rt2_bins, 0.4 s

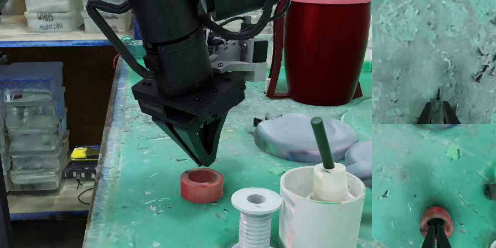R 456 -242 46, 23 20 -95, 67 -74 1, 5. L 465 81 27, 0 -31 -95, -100 2 -1, 16. Camera 420 -713 256, 3 94 -35, 100 -4 -1

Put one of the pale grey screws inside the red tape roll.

0 128 128 127 127 128 128 249 129 128 129 128 128 128 212
